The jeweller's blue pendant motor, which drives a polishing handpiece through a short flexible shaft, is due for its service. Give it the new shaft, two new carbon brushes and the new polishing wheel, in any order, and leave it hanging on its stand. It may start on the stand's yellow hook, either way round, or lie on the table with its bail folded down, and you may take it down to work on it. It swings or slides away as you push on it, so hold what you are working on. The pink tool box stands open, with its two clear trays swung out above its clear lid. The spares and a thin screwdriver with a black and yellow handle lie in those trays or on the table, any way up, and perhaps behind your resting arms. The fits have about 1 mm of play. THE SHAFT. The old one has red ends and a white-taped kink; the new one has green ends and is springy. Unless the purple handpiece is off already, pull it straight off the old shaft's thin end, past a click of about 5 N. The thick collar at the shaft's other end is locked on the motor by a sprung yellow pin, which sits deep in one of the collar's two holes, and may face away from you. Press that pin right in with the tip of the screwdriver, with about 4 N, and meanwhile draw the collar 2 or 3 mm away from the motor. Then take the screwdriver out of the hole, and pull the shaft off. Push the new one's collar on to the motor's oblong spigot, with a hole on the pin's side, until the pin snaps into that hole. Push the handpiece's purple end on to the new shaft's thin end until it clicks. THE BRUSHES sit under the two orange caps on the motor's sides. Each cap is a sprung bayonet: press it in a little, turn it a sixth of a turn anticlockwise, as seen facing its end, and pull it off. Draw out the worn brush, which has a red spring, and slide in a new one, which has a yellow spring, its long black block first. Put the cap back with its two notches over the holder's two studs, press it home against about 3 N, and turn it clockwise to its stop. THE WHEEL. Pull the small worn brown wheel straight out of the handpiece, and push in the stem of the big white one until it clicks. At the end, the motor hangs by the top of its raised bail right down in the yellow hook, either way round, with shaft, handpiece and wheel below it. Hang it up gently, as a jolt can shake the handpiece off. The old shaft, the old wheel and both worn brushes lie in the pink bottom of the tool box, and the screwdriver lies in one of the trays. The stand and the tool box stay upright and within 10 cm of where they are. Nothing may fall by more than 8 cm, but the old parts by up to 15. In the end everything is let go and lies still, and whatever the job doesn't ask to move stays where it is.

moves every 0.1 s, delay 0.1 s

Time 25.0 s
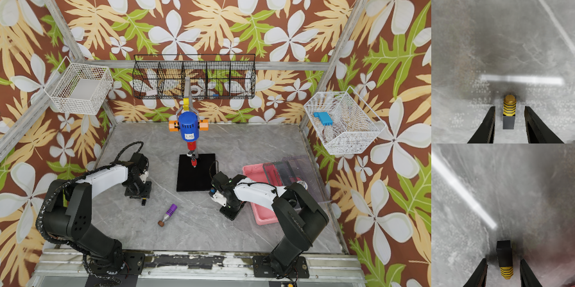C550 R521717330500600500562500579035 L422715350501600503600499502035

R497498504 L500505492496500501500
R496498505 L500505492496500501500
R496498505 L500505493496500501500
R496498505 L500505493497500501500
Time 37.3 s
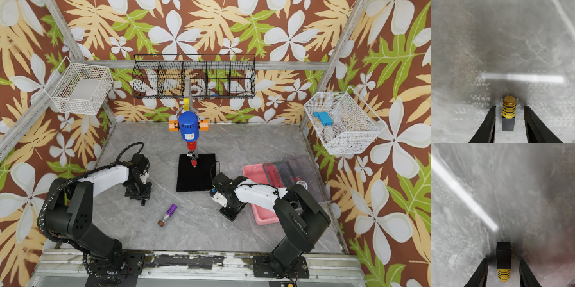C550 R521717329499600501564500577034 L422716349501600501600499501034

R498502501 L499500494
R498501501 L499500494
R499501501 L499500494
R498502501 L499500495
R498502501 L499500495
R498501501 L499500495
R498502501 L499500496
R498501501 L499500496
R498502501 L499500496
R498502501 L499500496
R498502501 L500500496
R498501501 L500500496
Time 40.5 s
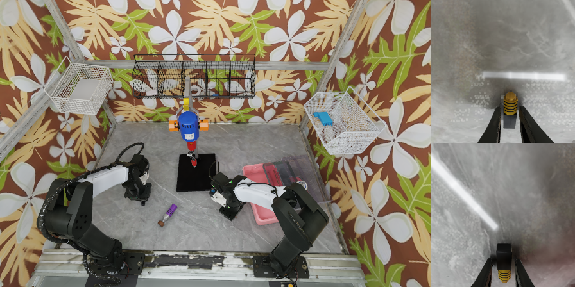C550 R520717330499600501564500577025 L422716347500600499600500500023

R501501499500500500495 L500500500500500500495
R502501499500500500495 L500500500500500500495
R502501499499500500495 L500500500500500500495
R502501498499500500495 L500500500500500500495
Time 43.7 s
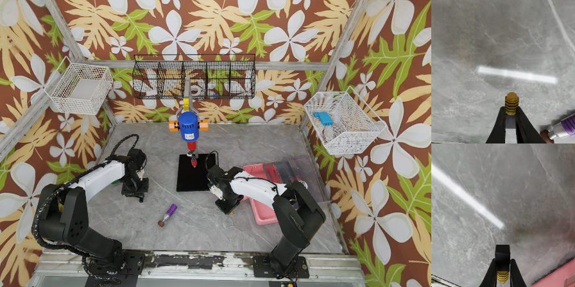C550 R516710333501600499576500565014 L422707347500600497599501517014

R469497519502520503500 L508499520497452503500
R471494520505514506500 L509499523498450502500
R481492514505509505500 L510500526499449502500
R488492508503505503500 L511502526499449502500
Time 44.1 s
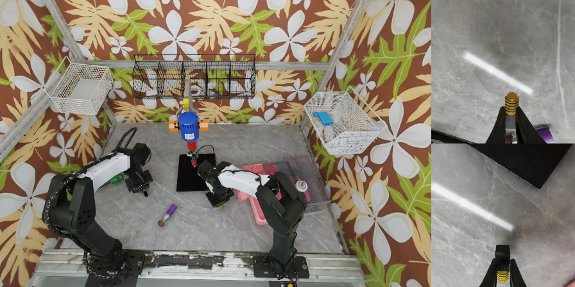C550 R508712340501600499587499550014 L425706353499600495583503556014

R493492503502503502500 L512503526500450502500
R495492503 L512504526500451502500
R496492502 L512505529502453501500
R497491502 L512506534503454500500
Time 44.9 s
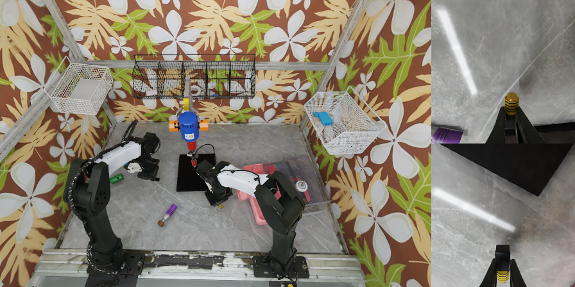C550 R507712340500600500588500547014 L431708370501600500516500599014

R499492500 L504505508500488500500
R499492500 L501505502499493501500
R499492500 L500504501498496501500
R499492500 L500504501498497501500
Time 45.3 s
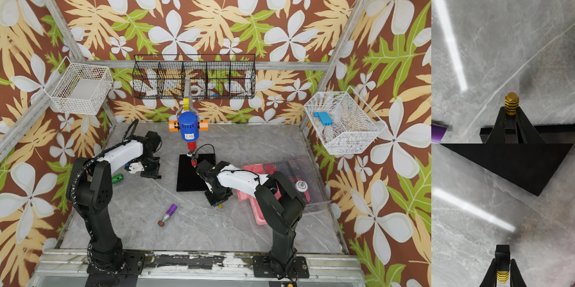C550 R507712340500600500588500547014 L432708371501600501505499600014

R499492500 L500504501
R499493500 L500504501
R499493500 L500504501
R498493501 L500504501
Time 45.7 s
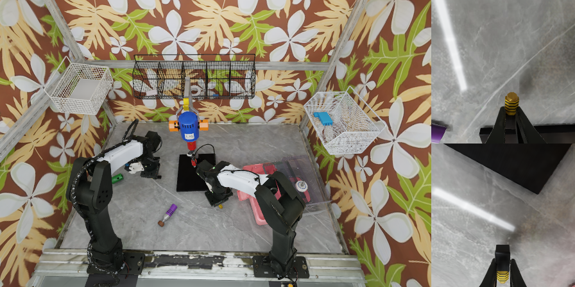C550 R507712340501600500588500547014 L432708371501600501504499600014

R498494501 L500504501
R498495501 L500503501
R498495501
R498495501
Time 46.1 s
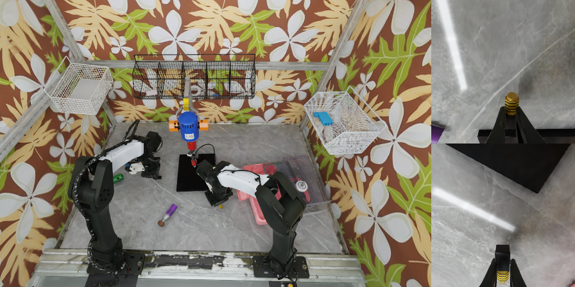C550 R507712340500600500588500547014 L432709372500600500503500600014

R498495501
R498495501
R498495501
R499496501
R499498501
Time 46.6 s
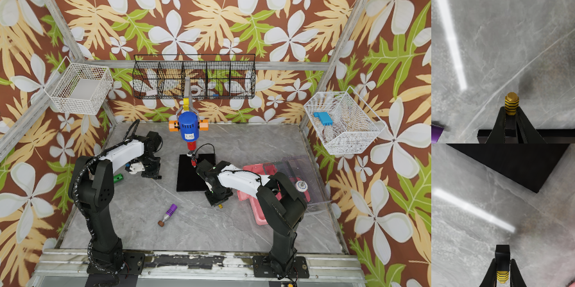C550 R507711340500600501588500547014 L432709372500600499502501600014

R499499502
R499499502
R499499502
R499499502
R499499502
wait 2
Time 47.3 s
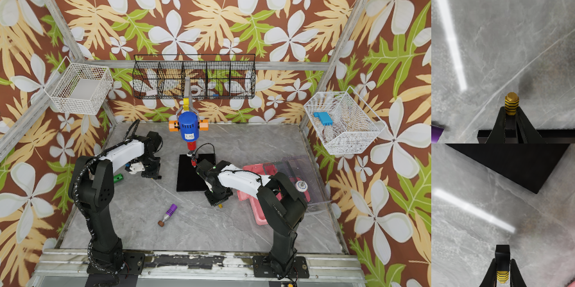C550 R507710340499600501588500547014 L432709372500600499503501600014

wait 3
R499510501 L500509502501500499500
R498517502501500501500 L501516503
R498521503 L501520504502500499500
R500525500 L500522501
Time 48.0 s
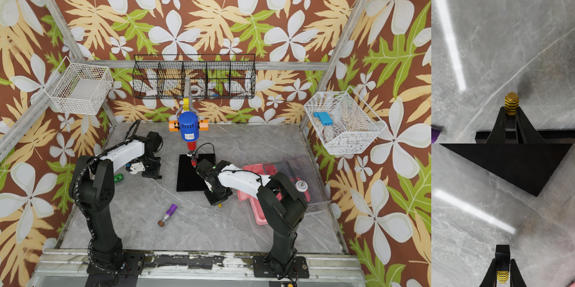C550 R506711341498600502588500547014 L433710372500600500503500600014

R502526499 L500520499
R502525498 L500516500
R503523497498500498500 L500514499500500500500
R504521497498500498500 L499513498
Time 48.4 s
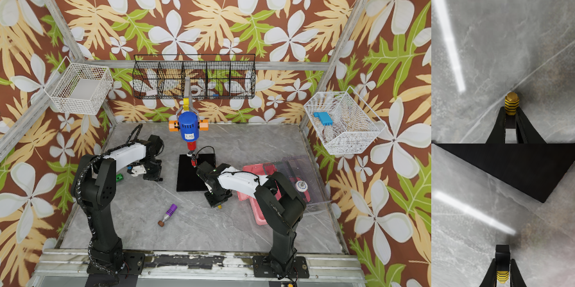C550 R506714341498600503588501548014 L433715372500600500503500600014

R504519497497500498500 L499511497
R505513496497500498500 L499505496
R504508496497500498500 L499500496
R504507496498500498500 L499500496
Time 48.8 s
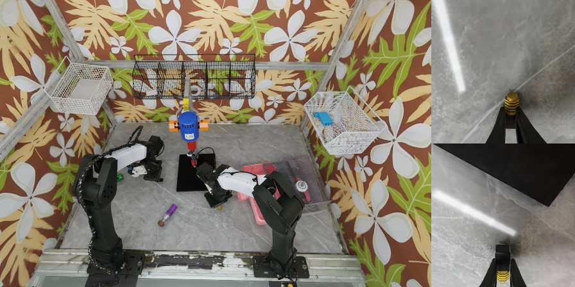C550 R506716341498600503588501548014 L433716372500600500502500600014

R503507496498501498500 L499500496
R503507497 L499500496
R503507498 L499500496
R503507498 L499500496
R503507498 L499500496
R503507498 L499500497
R503507498 L499500497
R503507498
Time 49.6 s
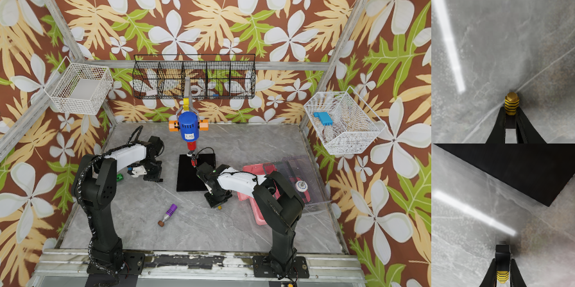C550 R506716341498600503588501548014 L432716372500600500502500600014

R503507498
R503506497
R503505497
R502503498
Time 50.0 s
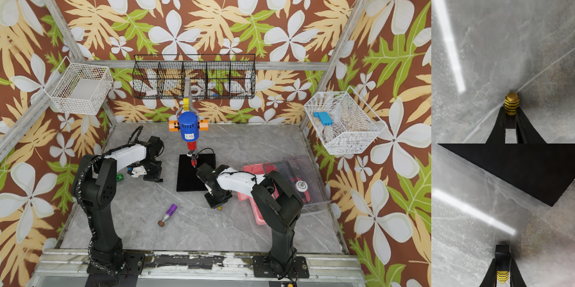C550 R506717340499600502588500548014 L432716372500600500502500600014

R501502499
R501501499
R501501499
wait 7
R501501499500500500521 L500500500499500500521
R500501499500500500521 L500500500499500500521
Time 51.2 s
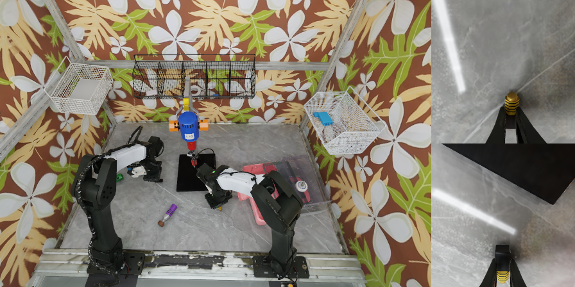C550 R507717340499600501588500547017 L432716371500600500502500600017

R500500500500499500513 L501499501500500500513
L501499503
L501499505
L501499505
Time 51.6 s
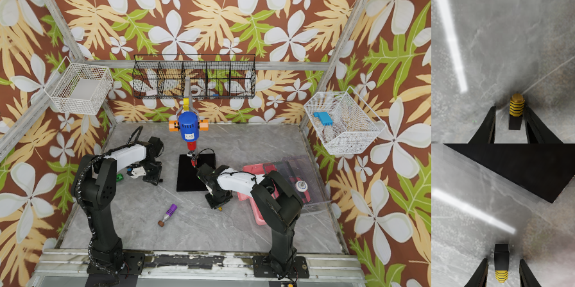C550 R507717340500600501588500547034 L432717370500600498502502600034

R501501498499499500500 L501499504
R502501497499500499500 L501499502501500500500
R503486496498500498500 L500484500500500500500
R505471494498500498500 L500467500
R502460498499500500500 L503456504502501498500
R497452504503499502500 L507449512506501495500
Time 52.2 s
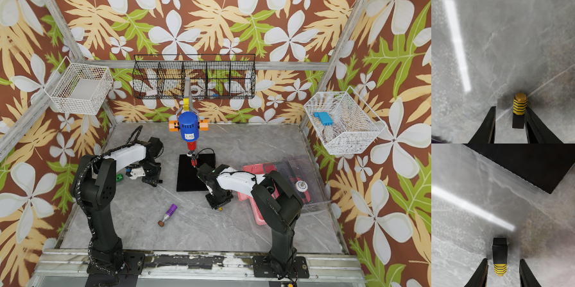C550 R508716339502600498588499547034 L431714368499600495502505600034

R488453514514496509500 L515454522516503487500
R482458522523493514500 L522461527524505479500
R477450528534491520500 L530452529535510471500
R471440532541490524500 L534440533543513466500
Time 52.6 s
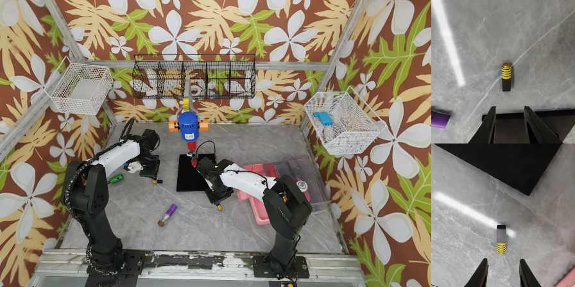C550 R506705342496600509587499549034 L435702371509599507504493600034

R467430534545491527508 L536428535548517467500
R465423537547493529508 L538422536551519469500
R468423534545495528516 L536424532551521473507
R471423532543497527513 L533426527550522477507
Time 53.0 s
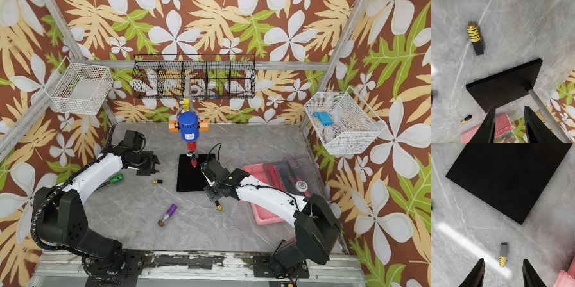C550 R500690348473586543583498556043 L441687373539584538506457590035

R473421528541498527518 L529425523550522481507
R475418526540499528512 L527421521552521484500
R479417522538500528517 L524421516552521487506
R482416519537501528511 L522420512552520489505
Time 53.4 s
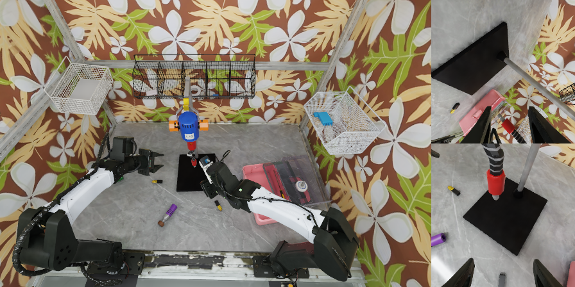C550 R495677353458563566582494558066 L447675375559559555508427568044

R485415515536502528516 L520421508553519492506
R488415511535502528510 L518421504553517493500
R492415508534503529514 L516422500553516495505
R496414506533503529509 L514421496553515497500
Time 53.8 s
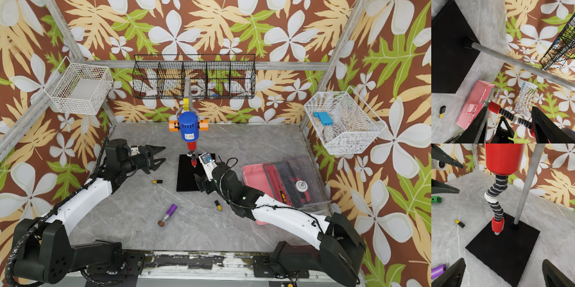C550 R492666357450540577582493556083 L451665375570536561508410543051

R497418504531503528506 L513421493554513498505
R498422502530503527500 L512423489554512499500
R500424499529503527500 L511428487553510500500
R502428497528502526500 L510433487552509500500
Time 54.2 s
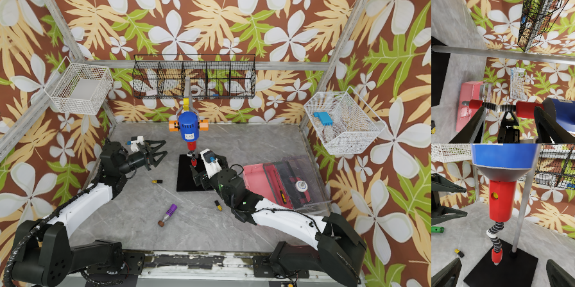C550 R490653359447509584584494554092 L455653374578509562507400506056

R505431495527502525500 L509434484552507500500
R507433493526502525500 L507436482552505500500
R507442492522502522500 L506437478551503500500
R506452492517501518500 L506437474552502500500
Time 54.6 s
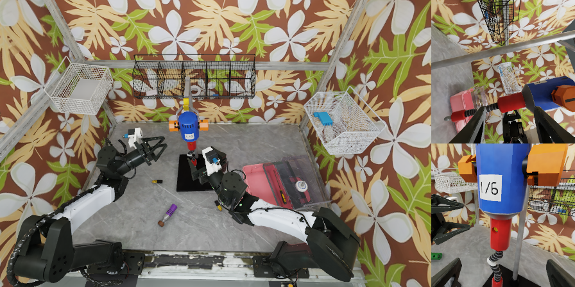C550 R489643360448487584585497552092 L456642373581488558505404473056

R507460492513501514500 L504440474549500499500
R507466492511500512500 L502444476546498497500
R506468493509500510500 L501451480539498497500
R505469493508500510500 L500456483533498497500
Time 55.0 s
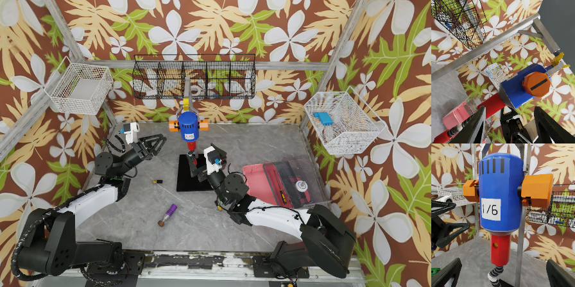C550 R489638359450477583586498551092 L458632369581470550503417445056

R506468493508500510500 L499463486526498498500
R507466493508500511500 L499468487522499498500
R504475495505500507500 L501476490515500499500
R502485497502500503500 L503482493510502501500
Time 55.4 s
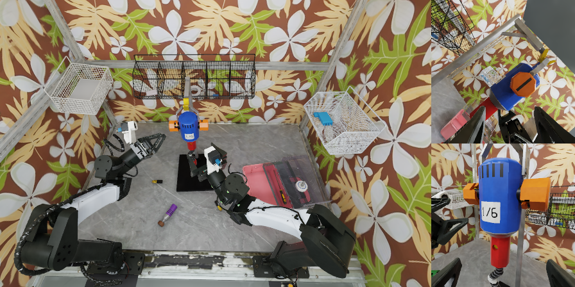C550 R489638359450476583586499551092 L458629368580463547502423436056

R501485497502500503500 L502483493509502501500
R502483496503500504500 L502482493510501501500
R503478496504500505500 L502479492512501500500
R503476495505500506500 L501477491513501500500
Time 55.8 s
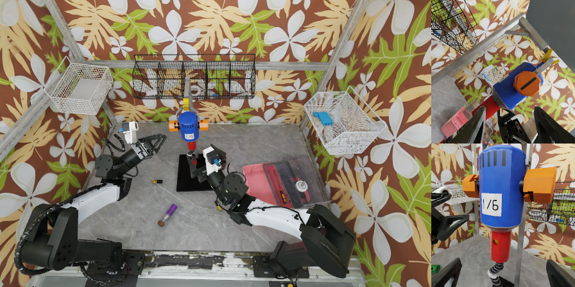C550 R489640360449479584586497551092 L458630368581465547503422438056

R504475495505500507500 L501476490513501500500
R504474495505500507500 L501477490513501500500
R504473495505500507500 L501476490514501500500
R504473495505500507500 L501476490514501500500
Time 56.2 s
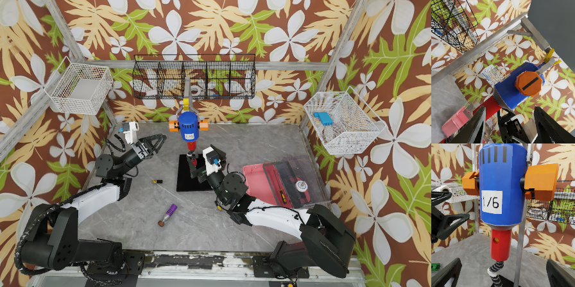C550 R488641360449481584586497551092 L458630368581466548503421439056

R504472495506500508500 L501475490514501500500
R504471495506500508500 L501475490514501500500
R504471495506500508500 L501475490514501500500
R504471495506500508500 L501475490514501500500
R504471495506500508500 L501475489514501500500
R504471495506500508500 L501476490514501499500
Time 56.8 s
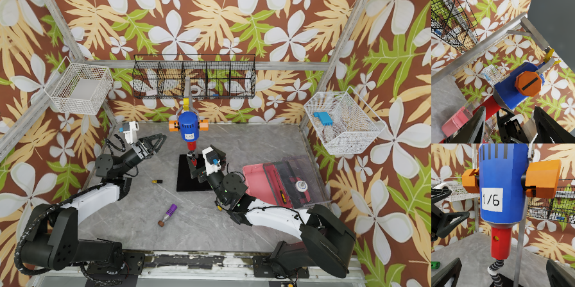C550 R488641360449482584586496551092 L458630368581466547503422438056

R504471495506500508500 L500480491512501499500
R504471495506500508500 L500484492510500499500
R505473495506500508500 L501486493509500500500
R505478496505500507500 L500487493509500500500
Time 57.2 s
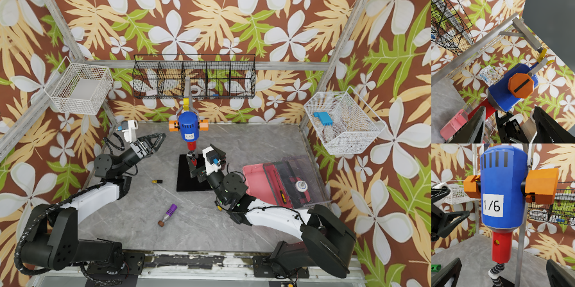C550 R488638359449478583586498552092 L458628368581464545502424435056

R503488498503500504500 L500487494509500500500
R501495499 L501487493508500499500
R500497500 L500487494508500499500
R500498500 L500487494508500499500
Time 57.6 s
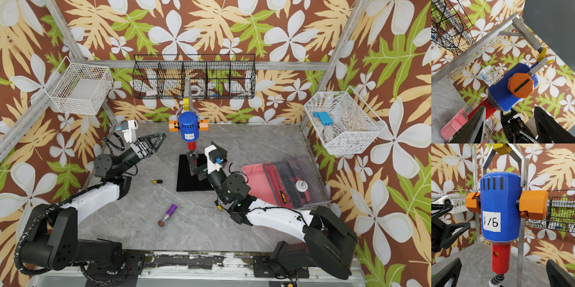C550 R489634358450474583586500552092 L458628368581464545502424435056

R500498500 L500487494508500499500
L500487494508500499500
L500487494508500499500
L500487494508500499500
L500487494508500499500
L500488495508500500500
L500491496506500500500
L500496498503500500500
